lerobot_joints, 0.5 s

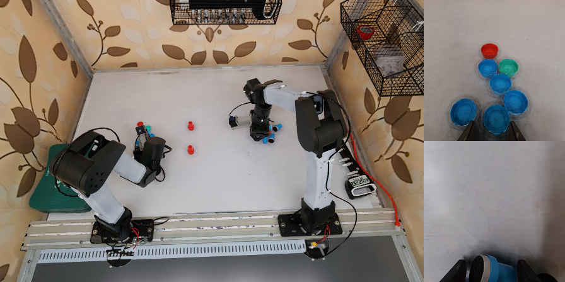R joints 20 119 85 -57 0 -66, 357 -177 13, -1 -1 -100, 100 -8 -1, 51. L joints -28 97 17 40 -40 -27, 326 258 13, 82 29 -49, 33 -94 0, 33. Camera -174 10 831, 52 -1 -85, -3 -100 -1
{"right_j1.pos": 19.9, "right_j2.pos": 118.7, "right_j3.pos": 84.8, "right_j4.pos": -57.0, "right_j5.pos": 0.4, "right_j6.pos": -65.5, "right_grip.pos": 49, "left_j1.pos": -27.5, "left_j2.pos": 96.9, "left_j3.pos": 17.0, "left_j4.pos": 40.4, "left_j5.pos": -39.7, "left_j6.pos": -27.4, "left_grip.pos": 32}

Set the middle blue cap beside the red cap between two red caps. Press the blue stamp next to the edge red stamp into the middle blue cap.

{"right_j1.pos": 20.0, "right_j2.pos": 118.4, "right_j3.pos": 83.9, "right_j4.pos": -55.7, "right_j5.pos": 0.4, "right_j6.pos": -65.6, "right_grip.pos": 49, "left_j1.pos": -26.9, "left_j2.pos": 97.2, "left_j3.pos": 18.2, "left_j4.pos": 40.1, "left_j5.pos": -37.9, "left_j6.pos": -25.9, "left_grip.pos": 32}
